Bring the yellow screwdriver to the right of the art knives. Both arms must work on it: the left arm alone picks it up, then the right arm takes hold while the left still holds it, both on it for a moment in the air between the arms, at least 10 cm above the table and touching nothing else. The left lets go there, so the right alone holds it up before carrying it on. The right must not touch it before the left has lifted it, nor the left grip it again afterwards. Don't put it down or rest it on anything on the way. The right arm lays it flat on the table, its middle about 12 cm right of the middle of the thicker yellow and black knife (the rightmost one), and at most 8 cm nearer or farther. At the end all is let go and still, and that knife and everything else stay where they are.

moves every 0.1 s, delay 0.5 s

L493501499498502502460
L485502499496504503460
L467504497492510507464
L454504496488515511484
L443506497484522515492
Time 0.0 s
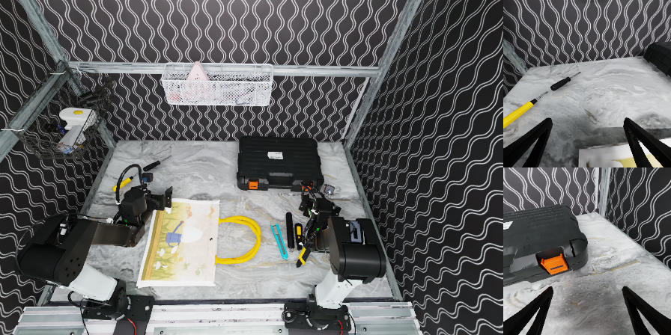C551 R572705380527541587594510467093 L421700387507535593600502491093

L443510497481530517500
L445519495477534517500
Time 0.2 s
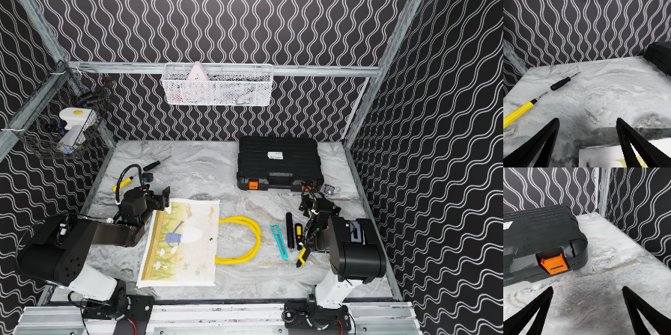C551 R572705380527541587594510467093 L419701387507536593600503491053

L449530491474536516500
L463537487474535513500
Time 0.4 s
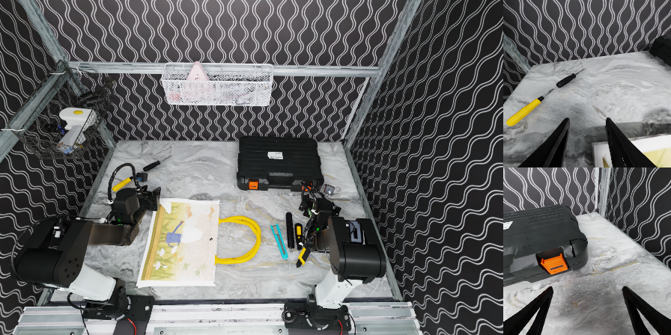C551 R572705380527541587594510467093 L412702386507540591599505490042

L472535484476532510500
L487527484481526506500
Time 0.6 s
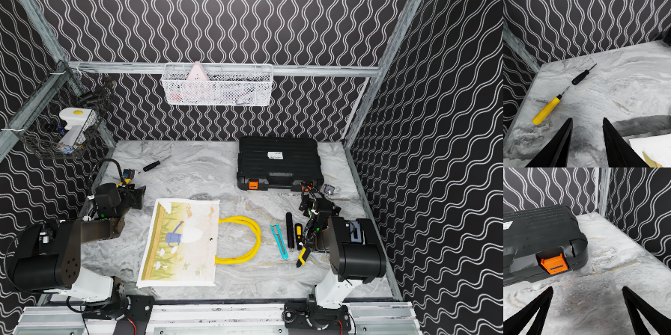C551 R572705380527541587594510467093 L395700387507547588597515484038

L495520485486520503500
L504514486490514500500
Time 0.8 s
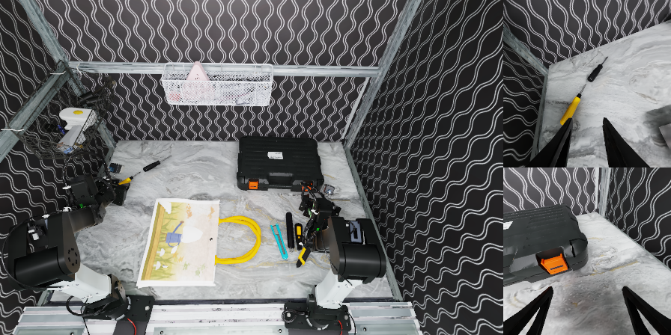C551 R572705380527541587594510467093 L381701389512557581593523471038

L508509489494509498500
L508506492496505496500
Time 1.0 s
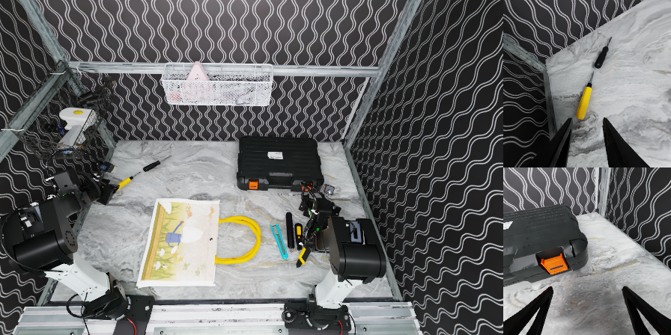C551 R572705380527541587594510467093 L372706389517567572586526456038

L506503495497503496500
L505503496498502496500
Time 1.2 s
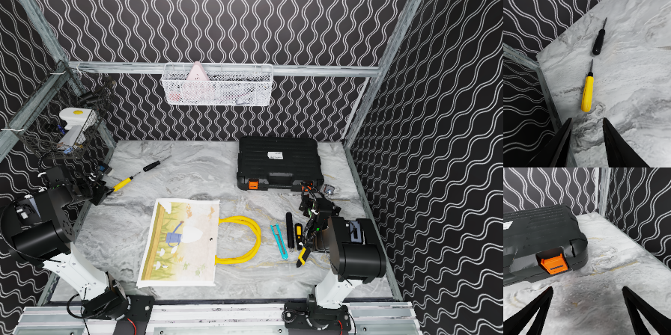C551 R572705380527541587594510467093 L369708388519572567581526448038

L505502497498502496500
L503502498499502496500
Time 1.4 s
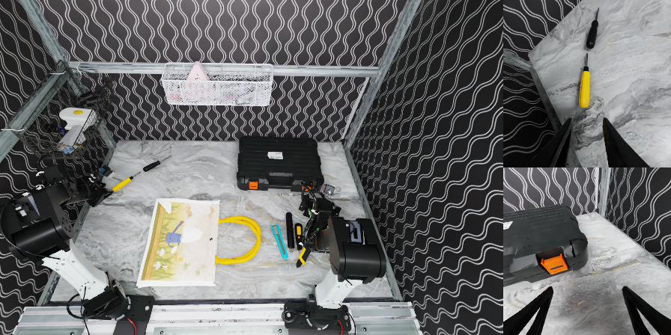C551 R572705380527541587594510467093 L369710386522575562577526442038

L502501499499501497500
hold
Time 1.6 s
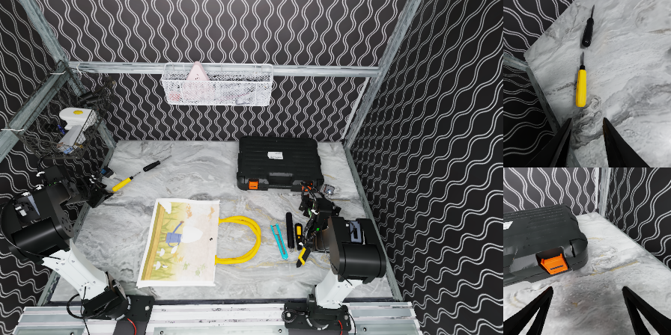C551 R572705380527541587594510467093 L369710385522576561576526441038

hold
hold
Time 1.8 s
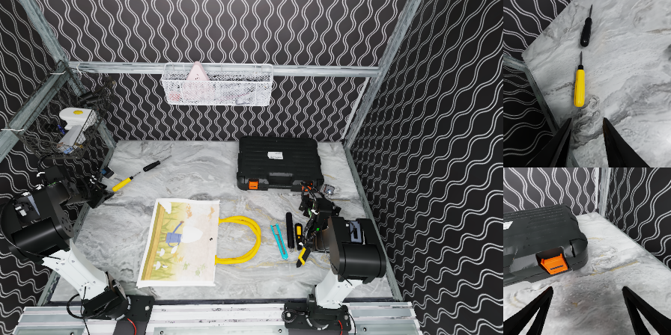C551 R572705380527541587594510467093 L370710385524576560576524440038

hold
hold
